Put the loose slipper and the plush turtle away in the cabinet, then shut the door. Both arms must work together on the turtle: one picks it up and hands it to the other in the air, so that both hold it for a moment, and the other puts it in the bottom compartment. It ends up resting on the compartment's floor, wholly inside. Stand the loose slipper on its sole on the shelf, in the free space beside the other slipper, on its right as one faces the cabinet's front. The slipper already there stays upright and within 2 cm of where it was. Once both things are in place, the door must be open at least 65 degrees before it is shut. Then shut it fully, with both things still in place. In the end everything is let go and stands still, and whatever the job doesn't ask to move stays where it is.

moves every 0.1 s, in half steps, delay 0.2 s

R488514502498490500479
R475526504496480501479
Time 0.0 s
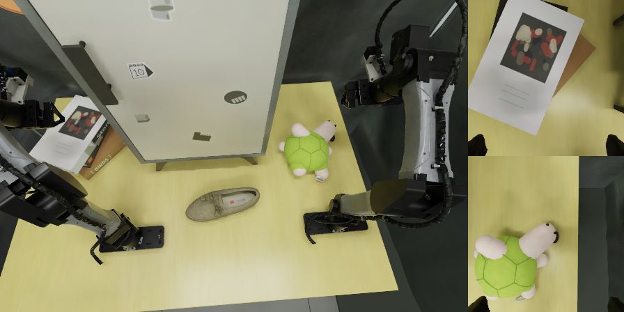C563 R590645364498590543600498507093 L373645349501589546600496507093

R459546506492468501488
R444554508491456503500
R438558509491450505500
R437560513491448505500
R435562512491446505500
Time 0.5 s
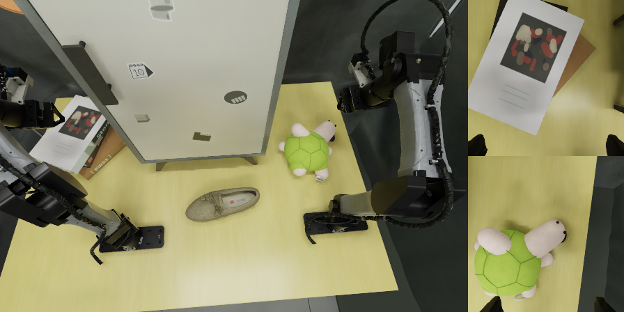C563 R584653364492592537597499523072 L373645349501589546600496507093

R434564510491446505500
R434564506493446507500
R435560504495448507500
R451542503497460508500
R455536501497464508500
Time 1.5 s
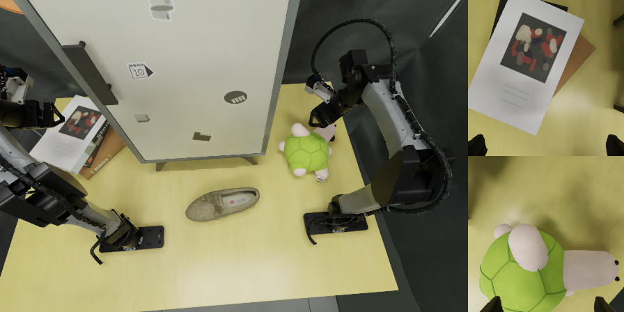C563 R567672367475594522575504566072 L373645349501589546600496507093

R473522492495480507500
R473522490493482507500
R473522490493482505500
R474524488493484505500
R478520487493486505500
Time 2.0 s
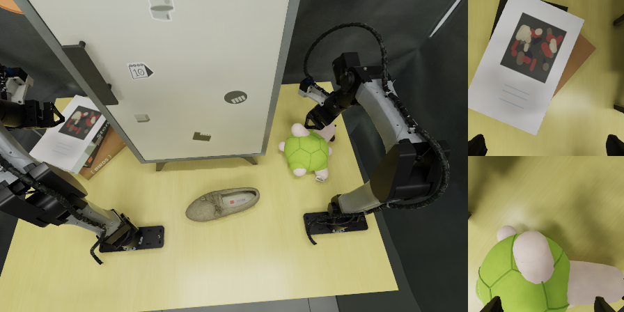C563 R564675368473594519569505572072 L373645349501589546600496507093

R484514487493490505500
R485510490493492505500
R488508488493494505500
R488508488493494505500
R488506488493494505500
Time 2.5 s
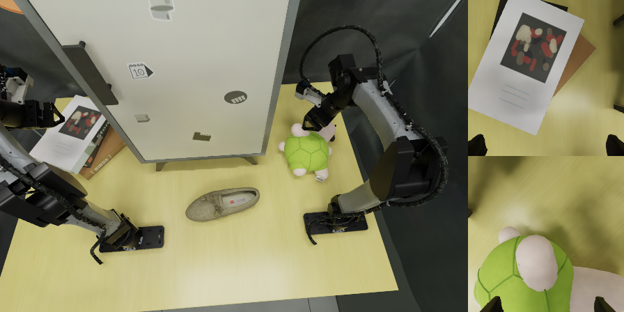C563 R563677368472594518567505574072 L373645349501589546600496507093

R490506488493494505500
R494506489493496503500
R495504491
R499502492
R501502494
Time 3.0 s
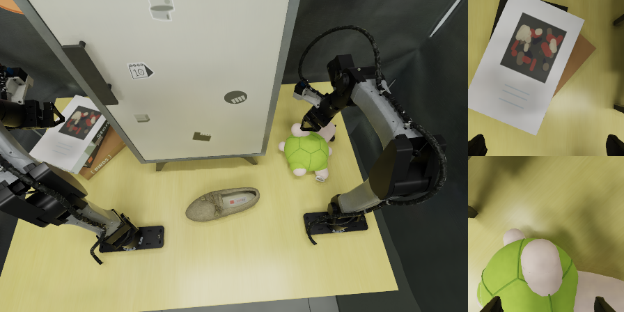C563 R562677367470594516564508576072 L373645349501589546600496507093

hold
hold
hold
hold
hold
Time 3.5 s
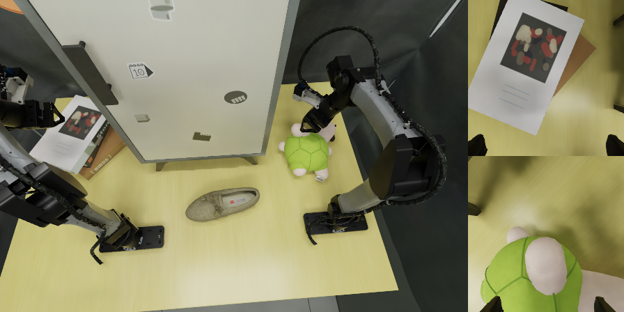C563 R561678366469594514564509576072 L373645349501589546600496507093

R493520505
R487540508
R487536508
R485534516
R487528522508504499500
R487532520508504499500
R489528519506504499500
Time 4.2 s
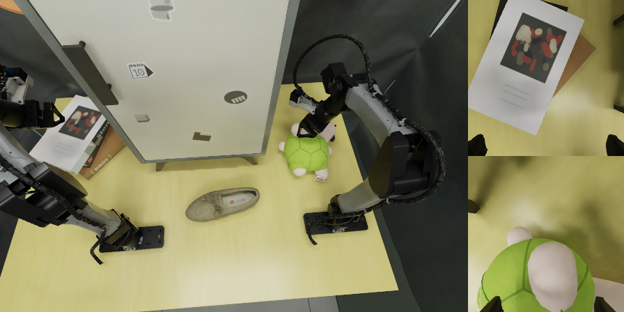C563 R559685365469595511563511577072 L373645349501589546600496507093

R493522521508504499500
R495516521508504499500
R495516519506504499500
R493516517506504499500
R494518515
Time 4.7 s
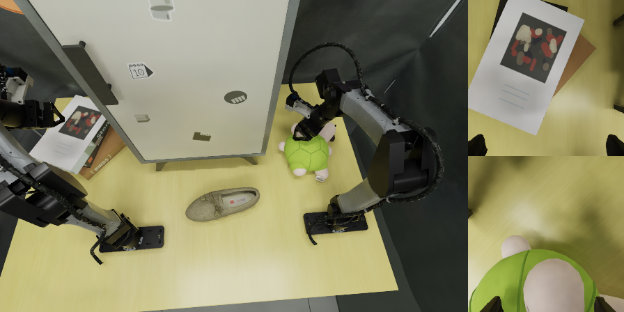C563 R557690366469594512563511577072 L373645349501589546600496507093

R494516513
R498510516
R500508512
R502506510
R503504509
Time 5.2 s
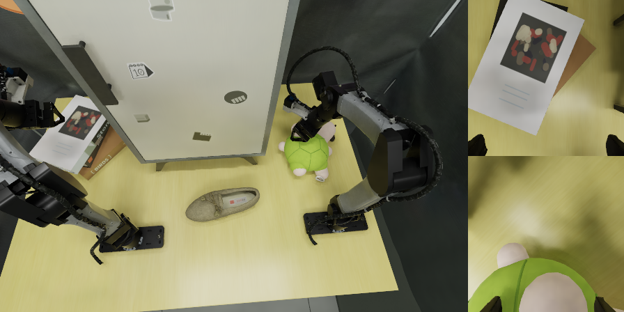C563 R556692367468594514563510577072 L373645349501589546600496507093

R503504509
R503504509
R503502507
R503502505
R504502503
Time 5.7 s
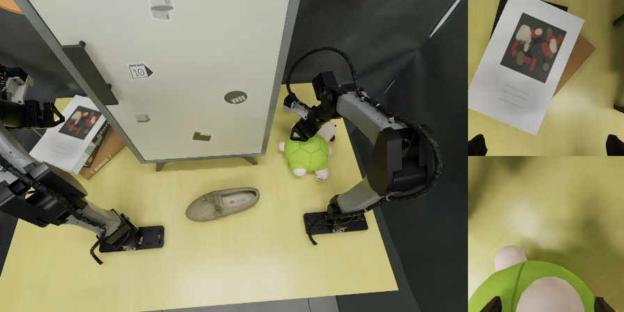C563 R556693368468594514563510577072 L373645349501589546600496507093

hold
hold
R502500500500500498460
R500500500498498498460
R500500500498498500460
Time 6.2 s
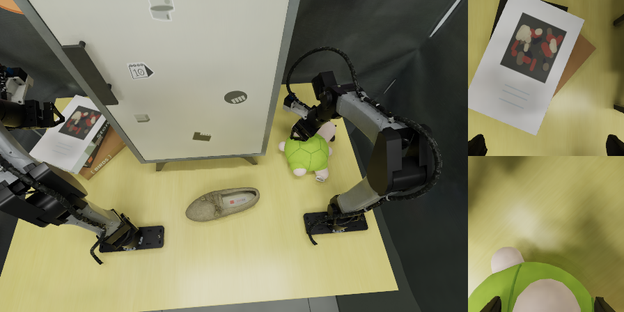C563 R556693368470594515564508576053 L373645349501589546600496507093

R500498498498498500463
R498498500500500500464
R498498500500500500464
R500498500500500500464
hold
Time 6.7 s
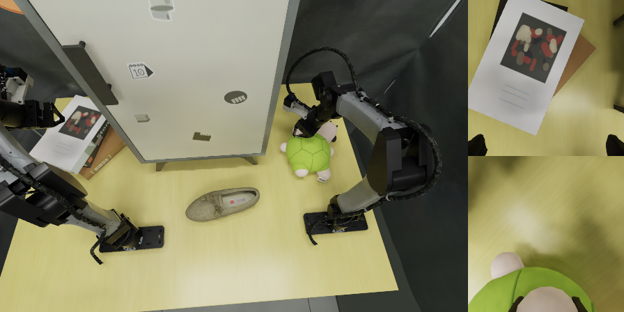C563 R556693368470594515564508576037 L373645349501589546600496507093

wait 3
R499468496502498502490 L509496481502502502500
R497438493 L520492461503502505500
R497432493503498505490 L523490457505504507500
R494426475513492510490 L530484446507504509500
R491426450518486515490 L537484443508506511500
R488420429523482522490 L542492436507506509500
R484428419526478526490 L549496433508506511500
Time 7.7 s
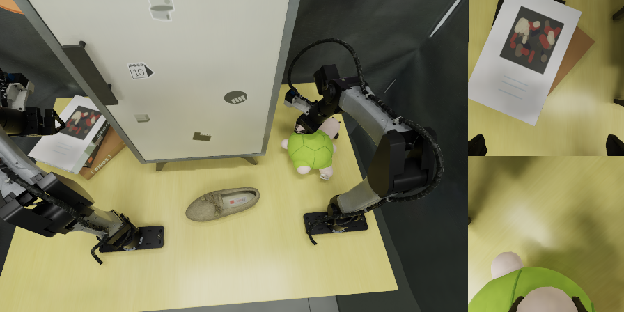C563 R557684366469594517563506578037 L377644342497588548600500506093

R479442412524476528490 L553500431508508511500
R478454422522476526490 L552506439509508509500
R471458427523474524490 L553512443508510511500
R464462428525470524490 L559522444506512511500
R466468434521470521490 L556522452507512509500
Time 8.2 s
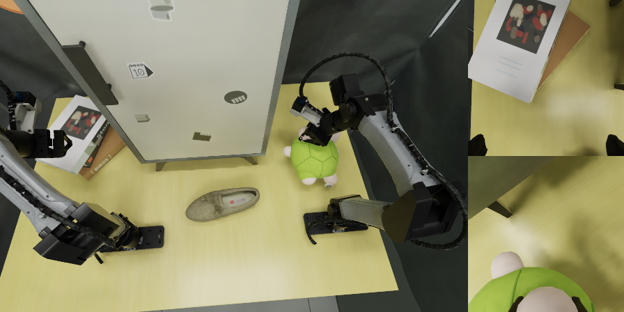C563 R554672351456586526552500585037 L386644328490585552600509504093

R458468433521466519490 L563522461509516509500
R452470430521462519490 L570528468507520507500
R455476437520466517490 L568532476505520505500
R456474433520464517490 L573528483506526503500
R454472428520460517490 L580526490506532501500
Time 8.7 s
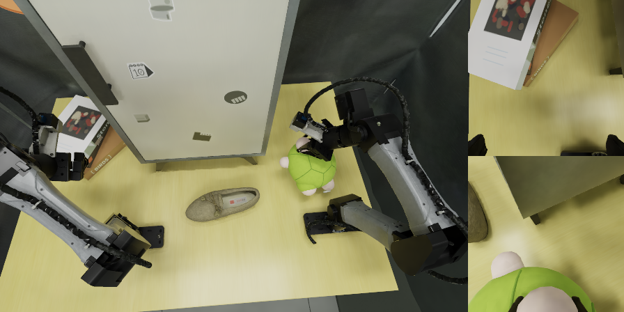C563 R548667338444579527535492593037 L397648319487582556598518498093

R460476441514466516490 L565522496505528497500
R463476438514464516490 L563518497503528494500
R462476431514460516490 L563512499503528492500
R466480442512466514490 L553510500501524492500
R469478435512462516490 L551504500502522490500
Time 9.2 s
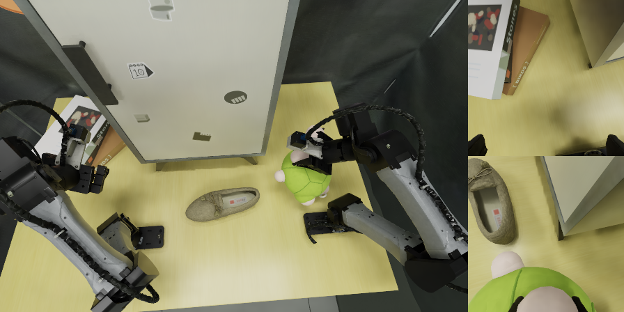C563 R542663325435573521514484598037 L410651318498580561595520477093

R472476431514460516490 L549502499500522490500
R476478442512466514490 L543502498500518490500
R478476434512464516490 L545498497498520490500
R481474428512460516490 L545494497498520490500
R482470416513452518490 L559488495496530489500
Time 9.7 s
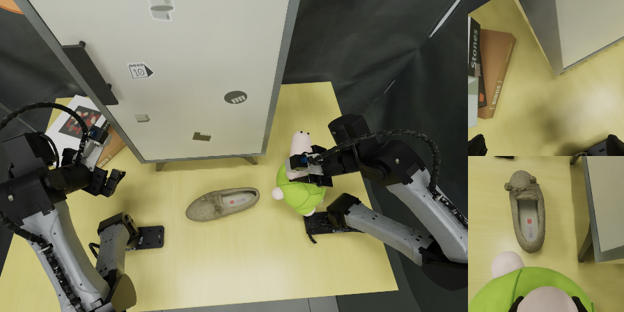C563 R538661313428569509492479597037 L420651318513579560590516460093

R487468415513452518490 L561484495496530487500
R492466422513452518490 L557482495494528487500
R495464424515452519490 L555484494492526489500
R498462435517454519490 L558482491492528489500
R499458437521452521490 L561482487491530491500
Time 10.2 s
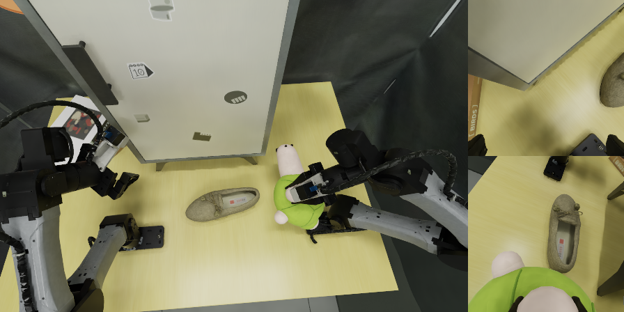C563 R536658296426566487461473588037 L433649317534579551577508437093

R498456445523452522490 L559480483493528491500
R495458451525452522490 L560480481493528493500
R490460458527454520490 L560480479495528493500
R483466463528454518490 L560480479497526491500
R472472471530456517490 L562482477499526492500
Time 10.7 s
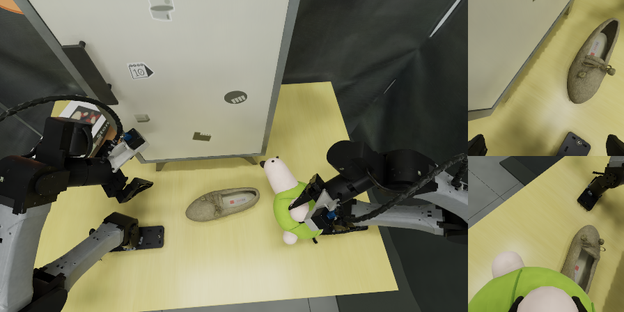C563 R537654283430564469436462566037 L447646311550580534556501417093

R465474478532458517490 L565480473502526490500
R456478483536458518490 L567476472504526488500
R447478488537458520490 L569476472506526487500
R441482491537456520490 L571472470509524483500
R437482490537458522490 L572472468511522481500
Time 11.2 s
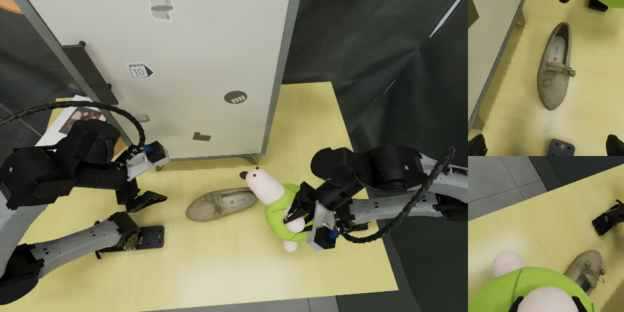C563 R533655277442572462419455538037 L460644302560578518531497405093

R450480494527468522490 L551478483509510483500
R457480493523470524490 L545482487507506483500
R460480494521474523490 L540486488504504484500
R461476490519474523490 L541486480504508484500
R461476490517476521490 L535484483504506484500
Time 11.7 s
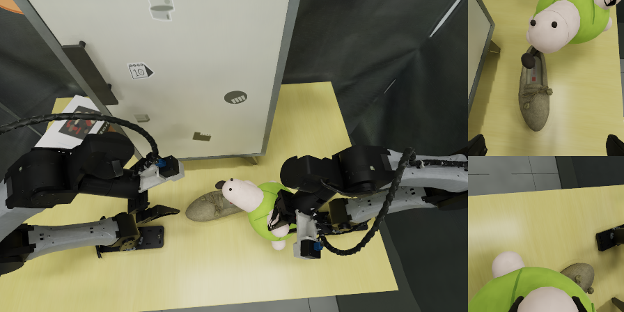C563 R525658276451579463413452512037 L470641295569572510515499401093

R464478495513482520490 L528486488504502486500
R468478495511484520490 L524488491504500488500
R473476494507486519490 L519488493503500490500
R475476494507488519490 L517490494502500490500
R475476494505488519490 L517492494502500490500
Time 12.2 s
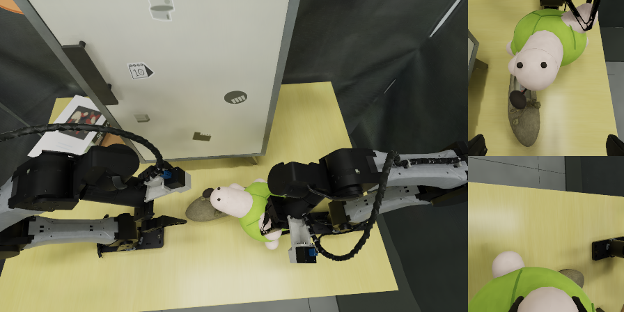C563 R521659275454581464413450497037 L475639290573568505508499400093

R475476494506488517490 L517492493502500490500
R475476494506490517490 L515492492502500490500
R477474494504492517490 L512490498501498492500
R483474495502494516490 L508492503501496492500
R484472498500496516490 L505494507503496494500
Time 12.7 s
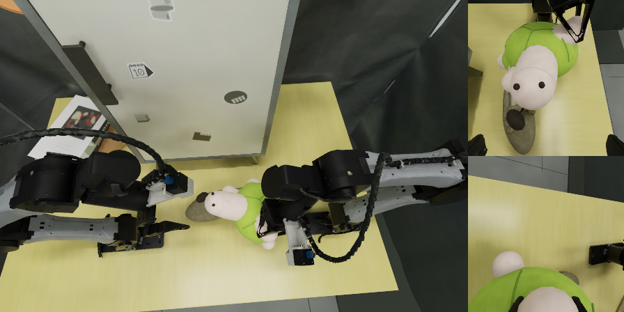C563 R519660274456582464414450490037 L477639287575566503505499400093

R484472498500498516490 L505494505503496494500
R484474498500498516490 L505494505
R484474498500498516490 L503496505
R486476498500498514490 L503496505
R492480499498498510490 L501498504
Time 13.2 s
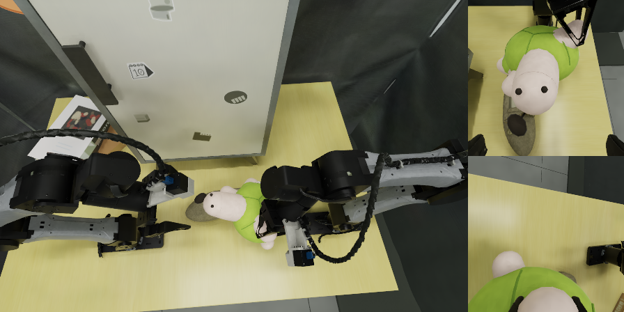C563 R518659274454581464415448489037 L478638288576565504506500400093

R496488499499500508490
R500494498
hold
R502504500
R502508500
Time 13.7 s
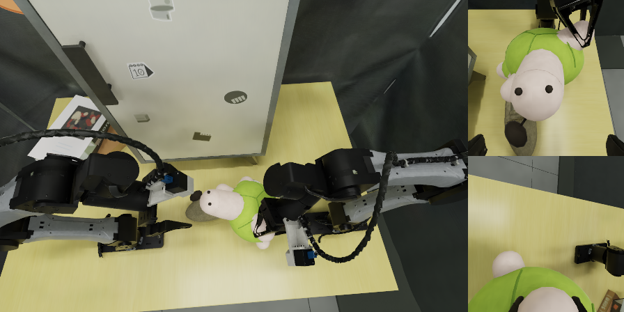C563 R517656274449578464419442489037 L478638288577564505507500400093

R502508500
R502508500
R502508500
R502508500
R502508500
R502506500
R500504500
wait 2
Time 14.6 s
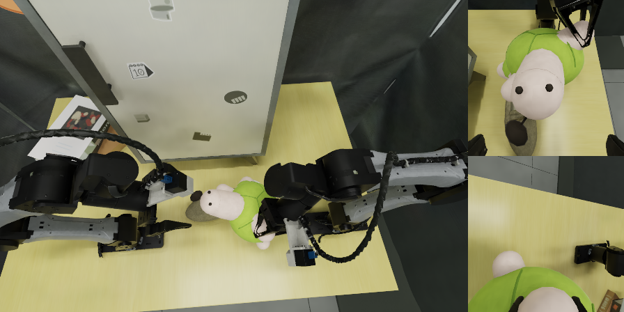C563 R517656274450579464419443489037 L478638288577564505507500400093

L522516503
L541530508
L539528508
L545524509
L543514511501500494500
L543514511501500492500
L537508510501500492500
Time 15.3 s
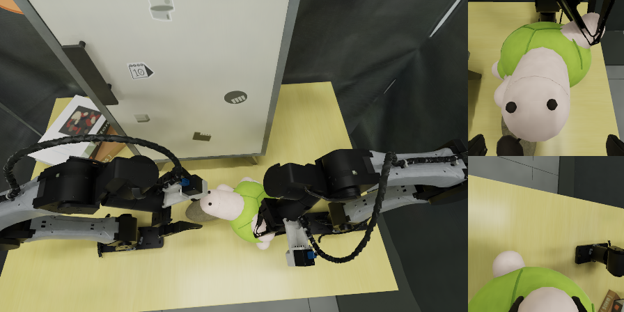C563 R517656274450579464418443489037 L484645289574567505507500400093

L533504507501502492500
L529502506501502494500
L527504506
L523504506
L521504505
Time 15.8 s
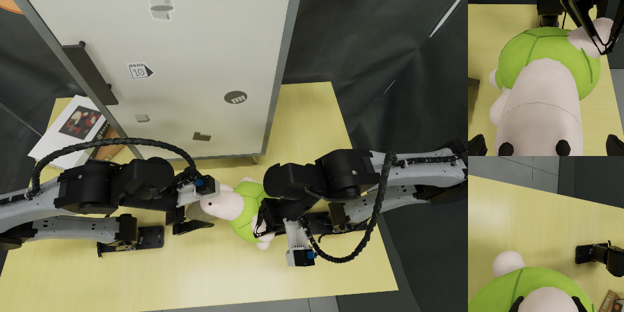C563 R517656274450579464418443489037 L489648291575566505507500400093

L519504505
L520506503
L514502502
L510500502
L506498501
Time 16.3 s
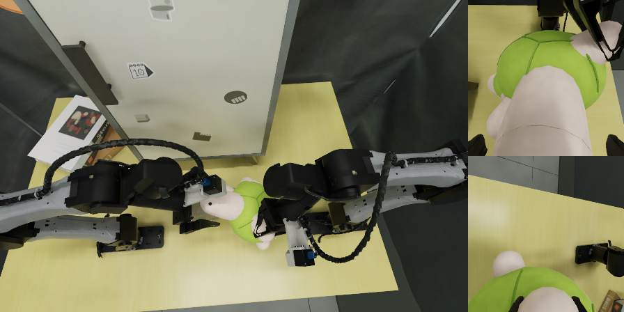C563 R517656274450579464418443489037 L492650291575565505507500400093

L506498501
L504498501
L504498501
L504498501
hold
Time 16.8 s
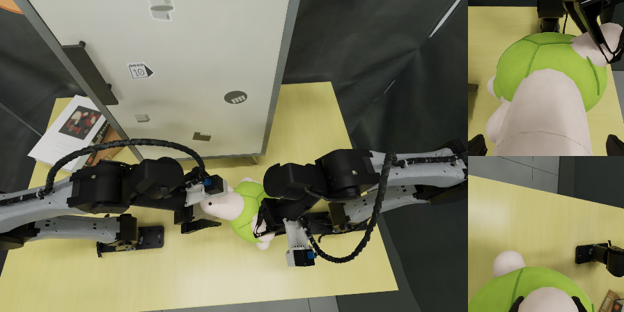C563 R517656274450579464418443489037 L492650291576565505507500400093

hold
hold
L500498500500500498460
L500500500500500500460
L500500500500500500460
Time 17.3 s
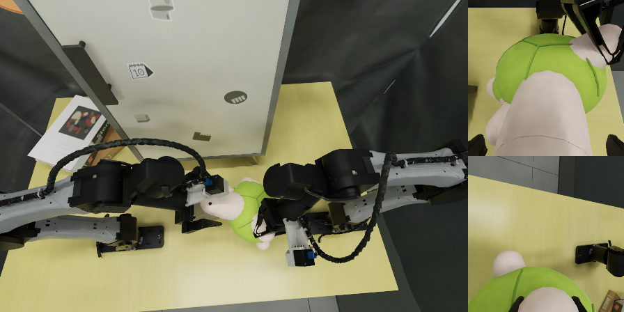C563 R517656274450579464418443489037 L493650291576565505506500400075

L500500500500500500460
L500500500500500500460
L500500500500500500460
L500500500500500500460
hold
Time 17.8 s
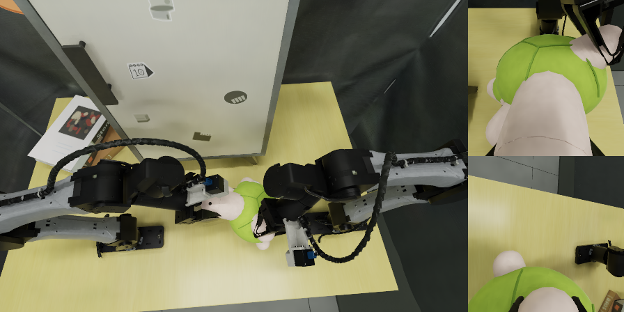C563 R517656274450579464418443489037 L493650291576564505506500400054

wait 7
R502500500500500498522
R502500500500500500522
R502500500500500500520
R502498500
R515472510
R527448520
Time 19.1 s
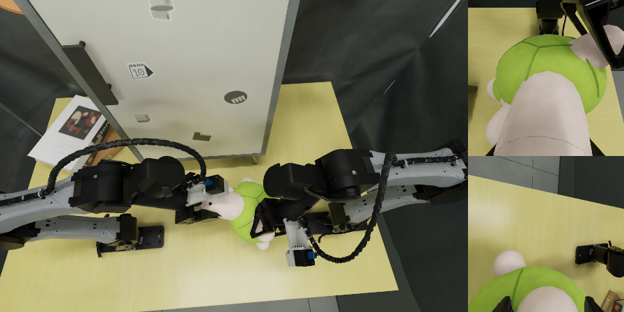C563 R517657274450579464418443489057 L493650291576565505506500400054

R526444516
R517432519497502508500
R513430520495508507500
R509430522495510509500
R486436514491516517500 L481502479502510502490
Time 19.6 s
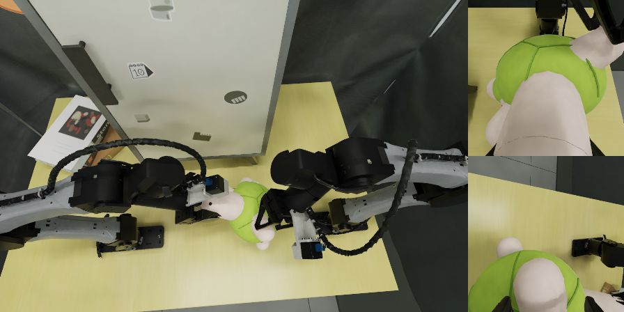C563 R520647278447578466419442492057 L493650291576565505506500400054

R466452509487524520500 L464506460505520505490
R450452511482530526500 L444510441507530507490
R441442515481534532500 L432512429507538509490
R447450516486530528500 L440514440507534509490
R442448520485530530500 L440520442506534511490
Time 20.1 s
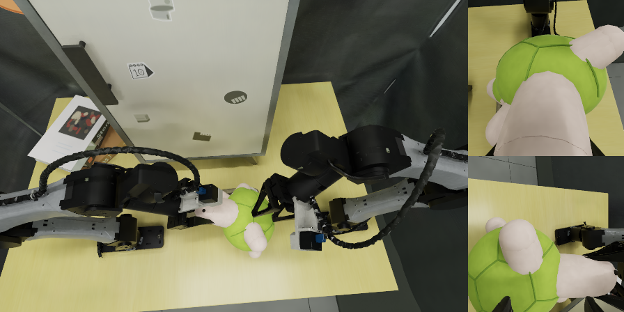C563 R515638280435569469426433507057 L487650285575566498495503400054

R434444524485534532500 L437524438506538513490
R442450524488530528500 L445520447504532513490
R433444526489532533500 L441520447504534511490
R423442531489534535500 L437520446504536513490
R431452526490530529500 L446518455504532511490
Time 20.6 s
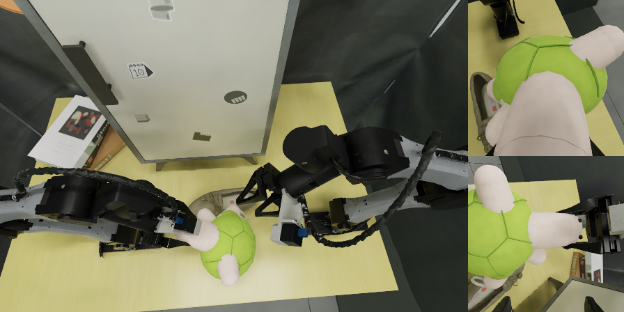C563 R506631284422557476438425524057 L477653274570570485473506404054

R425448529489532531500 L442518457504534511490
R422444533489534535500 L436518456504536511490
R433448528491530531500 L445518461503532509490
R428446532489532533500 L439520462502534510490
R422440535488536537500 L433522463504536513490
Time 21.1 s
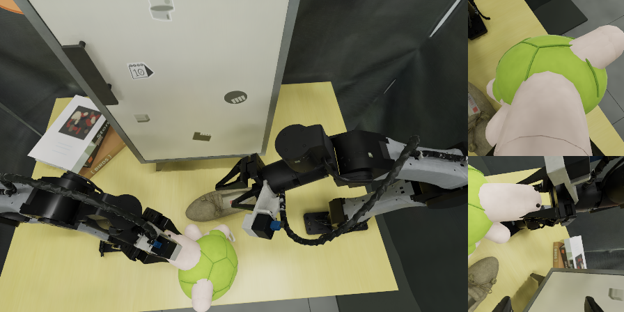C563 R493625289412545488454420538057 L466654264562573471451507413054

R435446529489530533500 L444518471504530511490
R432444532488532537500 L436518470504536511490
R430440536486536538500 L432520471504538511490
R421438539483542544500 L422522466504546513490
R419440542483544546500 L418524465502548514490
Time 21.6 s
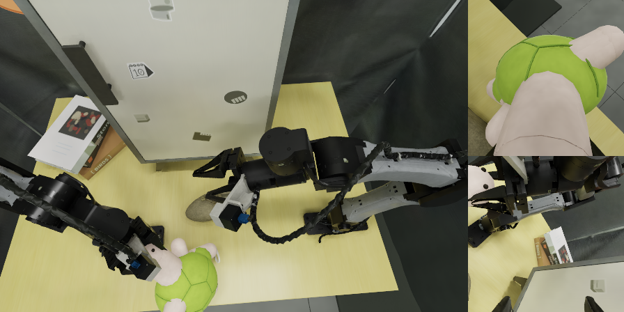C563 R482621293406533502472417549057 L456657259551577461434507426054

R427438543481546548500 L426522470504544515490
R434434547480546552500 L427520473502542514490
R441434544478546553500 L439516479502536512490
R447434544478544553500 L449514488500526512490
R453436543477544555500 L466512495500516510490
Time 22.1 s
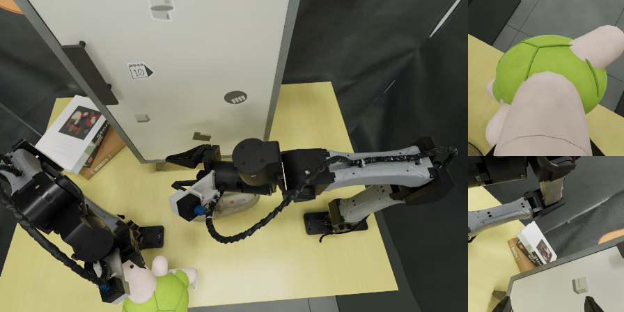C563 R466617299404516523500419559057 L443660252532580450414503450054

R459432542475544555500 L478508499501508506490
R466426539475542559500 L484506500501506504490
R472418538475540561500 L488504502
R478414537474540565500 L491504505
R484414538474540565500 L491504505
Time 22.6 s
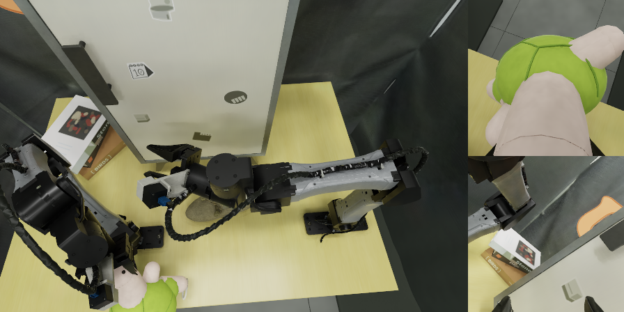C563 R455616305410500543530429563057 L440661250526581448410501456054

R486420536474538565500 L493504503
R488426537474538563500 L495502503
R490428537476536563500 L496502501
R492432537476536563500
R494434540479536561500
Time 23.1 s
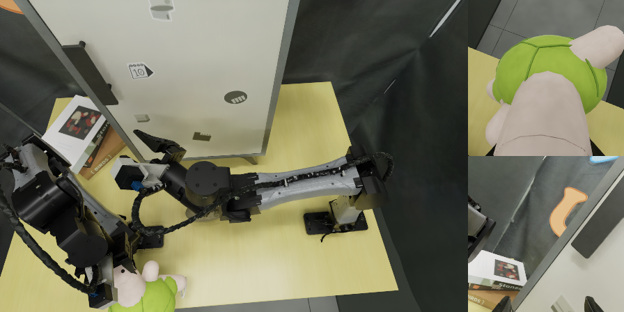C563 R448609311424483562561449560057 L439661251526582448410501456054

R498440540479532558500
R505452533485526546500
R511464534486524540500
R511472532486522536500
R510478530489522535500
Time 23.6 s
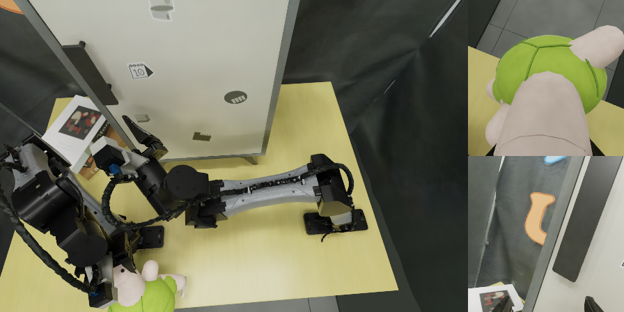C563 R443602316442471576581474552057 L439661251526582448410500456054

R508488529490520527500
R510494528490518523500
R510498526490516523500
R510498526490516523500
R509500524491514521500
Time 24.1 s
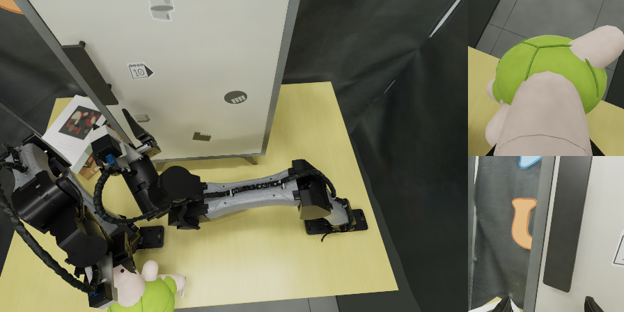C563 R442601320454467582588489545057 L439661251525582448410500456054

R509502518494512513500
R510500514495508509500
R509498509497506506500
R507496507497506506500
R507498507497504504500
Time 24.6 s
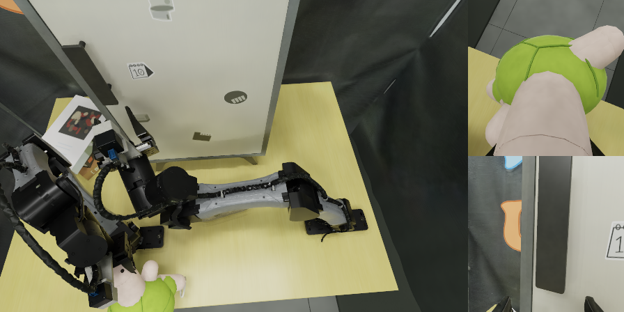C563 R443601322460467585591497542057 L439661251525582448410500456054

R505500507
R501504506
R501502504
R499502504
hold
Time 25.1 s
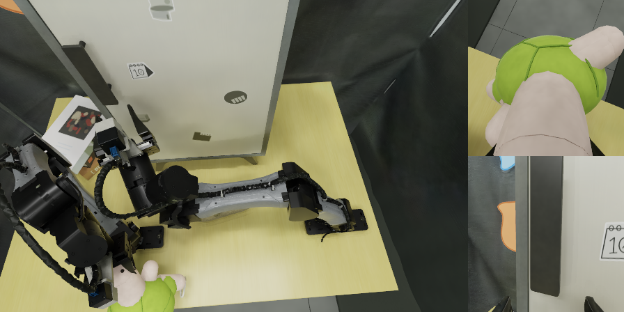C563 R444600323462467586592499540057 L439661251525582448410500456054

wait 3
R492494513
R486488524
R483486532
R482490528
R479494519
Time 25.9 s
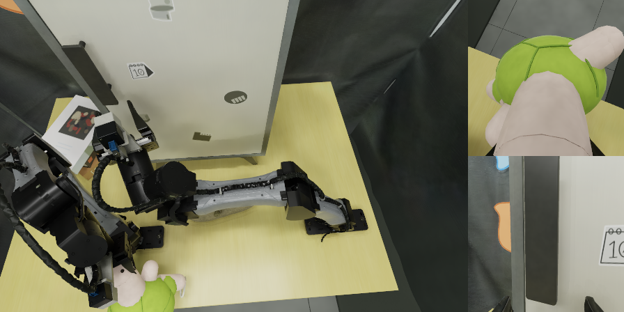C563 R443599327464467587593500538057 L439661251525582448410500456054

R476498509503494496500
R475498506503494496500
R477496507502494498500
R478494509504494499500
R480494509504494499500
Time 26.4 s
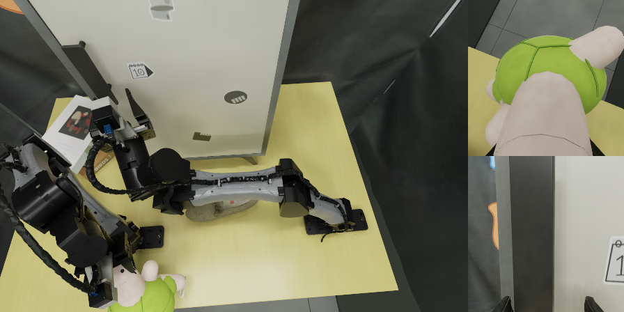C563 R442597331465468588593500537057 L439661251525582448410500456054

R483496504504494499500
R484500498503494496500
R487500494503494496500
R489500492502494498500
R489500492502494500500
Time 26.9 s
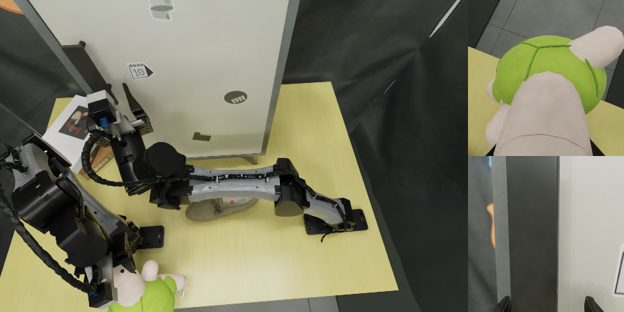C563 R440597333465468588593499536057 L439661251525582448410500456054

R491498493502494500500
R491498495502494500500
R493500495
R496498497
hold
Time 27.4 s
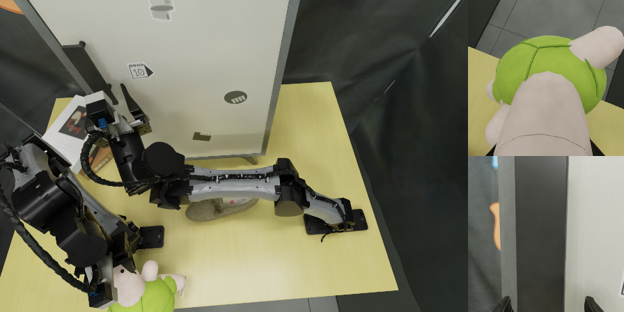C563 R439597332463467587592499539057 L439661251525582448410500456054

hold
hold
R502500500500500500460
R502500500500500500460
R502500500500500500461
